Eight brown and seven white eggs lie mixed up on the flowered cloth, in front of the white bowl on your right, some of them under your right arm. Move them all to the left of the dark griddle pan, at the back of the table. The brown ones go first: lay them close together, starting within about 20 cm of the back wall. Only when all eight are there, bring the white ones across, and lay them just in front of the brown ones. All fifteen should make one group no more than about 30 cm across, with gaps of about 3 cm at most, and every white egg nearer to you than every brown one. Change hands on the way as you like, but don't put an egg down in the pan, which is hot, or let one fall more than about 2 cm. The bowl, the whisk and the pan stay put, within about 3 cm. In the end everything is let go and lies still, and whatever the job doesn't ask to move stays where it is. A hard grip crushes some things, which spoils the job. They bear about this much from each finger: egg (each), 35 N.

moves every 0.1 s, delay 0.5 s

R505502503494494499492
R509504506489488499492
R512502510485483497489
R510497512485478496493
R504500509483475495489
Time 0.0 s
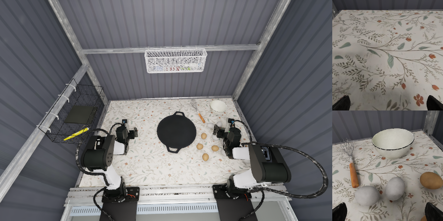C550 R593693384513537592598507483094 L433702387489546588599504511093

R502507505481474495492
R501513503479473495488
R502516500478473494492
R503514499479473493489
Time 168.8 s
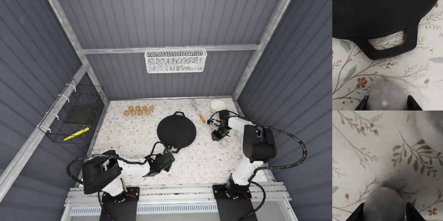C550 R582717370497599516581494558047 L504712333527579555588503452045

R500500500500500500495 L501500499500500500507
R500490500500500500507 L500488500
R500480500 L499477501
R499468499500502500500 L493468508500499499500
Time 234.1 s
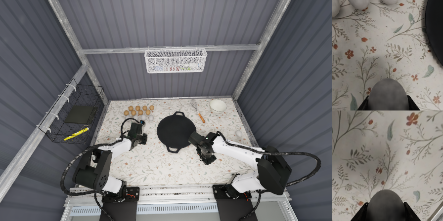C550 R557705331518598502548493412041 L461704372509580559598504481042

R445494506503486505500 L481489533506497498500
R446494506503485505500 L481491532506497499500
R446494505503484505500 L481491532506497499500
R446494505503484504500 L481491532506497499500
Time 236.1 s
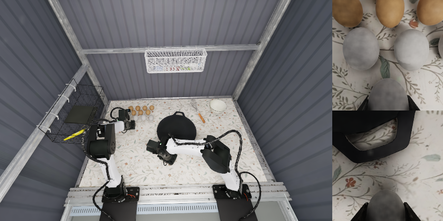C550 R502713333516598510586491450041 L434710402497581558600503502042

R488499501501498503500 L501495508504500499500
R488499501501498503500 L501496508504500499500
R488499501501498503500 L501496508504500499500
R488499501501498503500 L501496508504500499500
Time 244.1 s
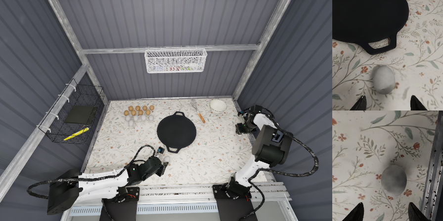C550 R624704375512597523599486507054 L499696324549565558582488444054

R503500505 L497504501
R503500504 L497504501
R503501504 L497504500
R503500503 L498504500
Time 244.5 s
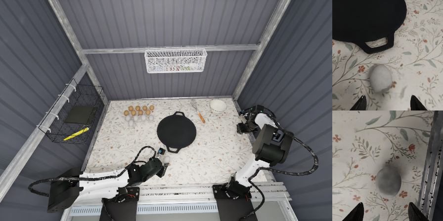C550 R626704376512597523599486507054 L500696323549565558582488444054

R502500503 L498503499
R501500503 L498503499
R501499502 L498503499
L498502499
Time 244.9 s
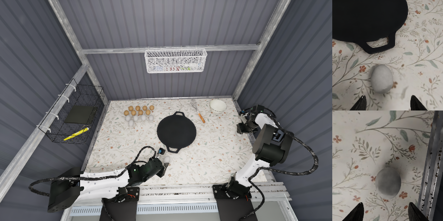C550 R626704376511597524599487508054 L500697323549565559582489444054

hold
hold
hold
R501507501498503501500 L502508504498499503500
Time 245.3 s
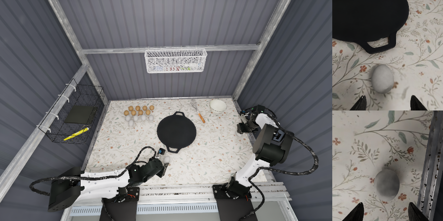C550 R627704376510596525599488507054 L499697323548565559583489445054

R501515501496506502500 L505516509497498506500
R502524502494509503500 L508524514495497510500
R501529502493513504500 L514522519495496511500
R501525503494511503500 L520513522496496508500
R501521503495508502500 L520510522496496506500
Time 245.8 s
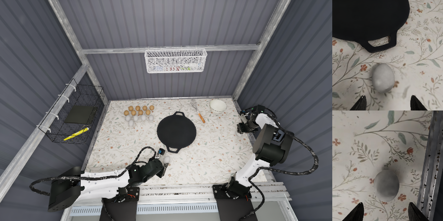C550 R627704377510596525599487507054 L499697323547565559583490445054

R502513502496505501500 L514507517497497504500
R502509501497504500500 L510505513498498503500
R501505499498503499500 L507501507
R499503498498503499500 L506498506
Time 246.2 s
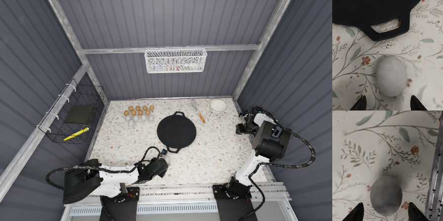C550 R627711377508598520600491503054 L499708325536575556585499447054

R499502497498502499500 L505497505
R499502496498502499500 L504497505
R499502496498502499495 L504497505499500500495
R499502496498502499495 L504497505499500500495
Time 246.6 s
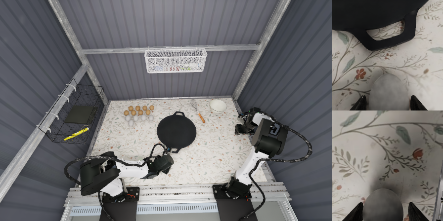C550 R628717379506599516600494498054 L503713330528579555587503450054

R499502496498502500494 L504498503499500500494
R498502497498501500494 L501501499499501501494
R498502497498500500494 L499503497498501501494
R497502497498500500494 L498502497499501501494
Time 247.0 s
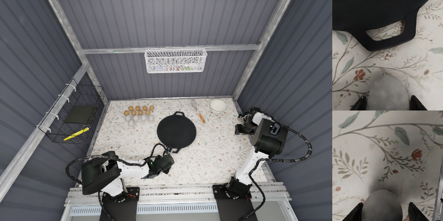C550 R628717379507598516600494497053 L503713331528579555587503451054

R497502497499499501494 L499502498499501501494
R497502497499499501494 L499501499499500501494
R497502497499499501494 L499501499499500500494
R497502497499499501495 L499501499500500500495
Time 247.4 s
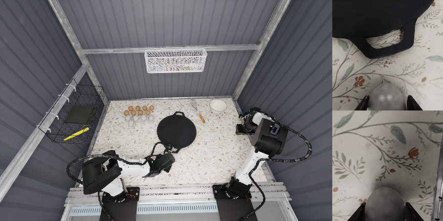C550 R629717379508598515600493495045 L505711332528579555587503451045

R497502497499499501507 L499501499500500500495
R498491497 L499494499500500500507
R498479497 L499488499
R495466497499501501500 L498479501
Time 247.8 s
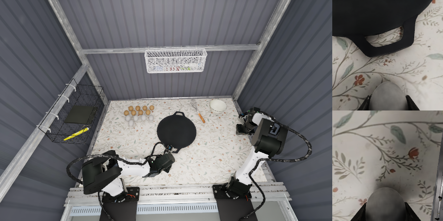C550 R629717379509598515600492495041 L505712332528579554587503451041

R494453498 L498471505
R486449501503503499500 L495468512502498498500
R478449498505504499500 L492470516502496498500
R469462493504505499500 L486479519502496499500
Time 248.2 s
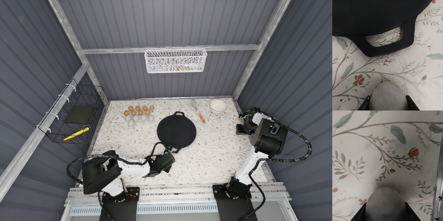C550 R629717379508599514600492495041 L504712332528580554587503451041

R465475489503506500500 L485484521502496499500
R463488484502507500500 L485487523502496499500
R463492484502508500500 L487488523503497498500
R465491488503508499500 L489488524504497497500
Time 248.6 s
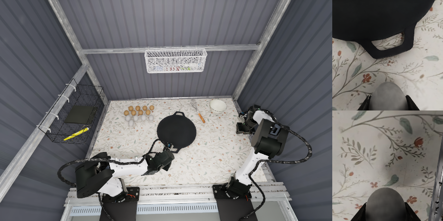C550 R625709376506599511600494495041 L503706333527580553588503452041

R466488493505509499500 L490487525505497497500
R467489495506509498500 L490487527505497496500
R467490494506509499500 L491486528506497495500
R467491494506509499500 L492486529506497495500
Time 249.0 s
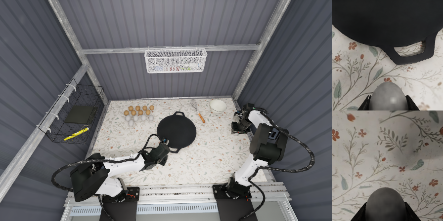C550 R612704372505599510600495493041 L496704339522581554590504457041

R467491495507510499500 L493487530506497495500
R466491495507510499500 L493487530506497496500
R466491496507510499500 L493488531506497496500
R466492496507510500500 L493487532507498496500
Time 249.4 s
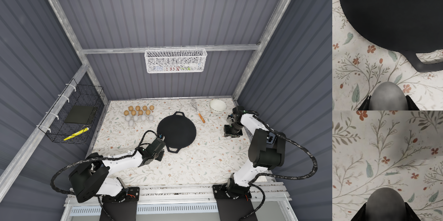C550 R598704366505600508599496490041 L490704346518582554593504462041

R466493496507510500500 L493487532507498496500
R465493495506510500500 L492487533507497496500
R465492496506511500500 L493487533507497496500
R465492496507511500500 L492487534507497497500
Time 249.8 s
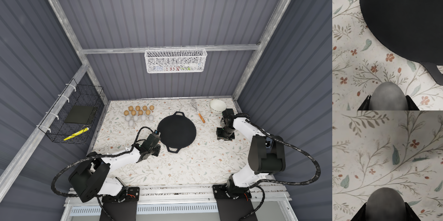C550 R587704362505600508599496487041 L485704352516582555594504467041

R466493495506511501500 L491487533507497497500
R465493494506511501500 L491486534507497497500
R465493495506511501500 L490486534508497497500
R464493495506511501500 L490486534508497497500
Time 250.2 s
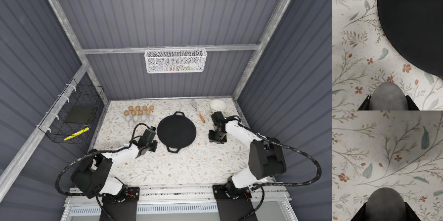C550 R573705357506599508598495483041 L479704360514581556596503472041

R464494496506511501500 L490487534508497497500
R463495497506511501500 L490487534507497498500
R461495499506511501500 L490486535508497498500
R459492501506511502500 L489486535508496498500
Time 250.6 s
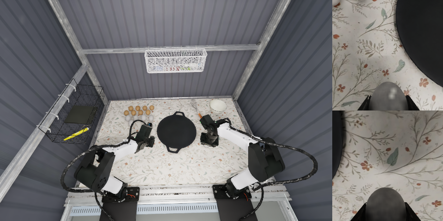C550 R560705352507599508597495478041 L473704367511581557597503477041

R458491502507511503500 L488487534508496498500
R458491501506511503500 L487487534507496498500
R459492499506511502500 L487487535507496498500
R458492499506511502500 L487487535508496498500
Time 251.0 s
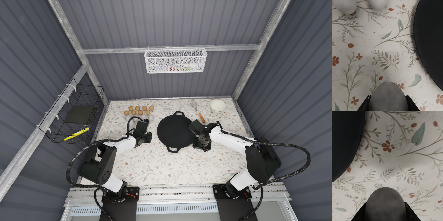C550 R548706346508599508596494474041 L468704374509581558598502482041

R459492498505511502500 L487487534507496499500
R460492497505510502500 L486489533507496499500
R460493497505510502500 L486488534507496499500
R460493496505510501500 L485491533506496499500
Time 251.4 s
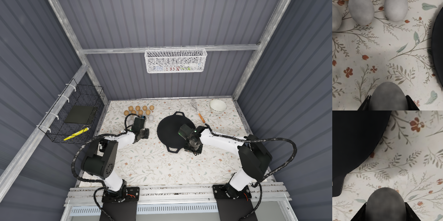C550 R537706343508599509595495470041 L463704381506580559599502487041

R459493496505510501500 L486493533505496499500
R460494496504510500500 L487497532504495500500
R462496496504509499500 L488501529503495500500
R475495500504508499500 L492500521502496500500
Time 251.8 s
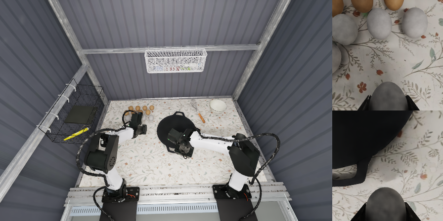C550 R523706340508599510593496465041 L458704389503580561600502492041

R482500501503507498500 L493502517502497500500
R486503502503506497500 L495502514502498500500
R484505503503505497500 L495503515502498500500
R485505503503504497500 L496503514503498500500
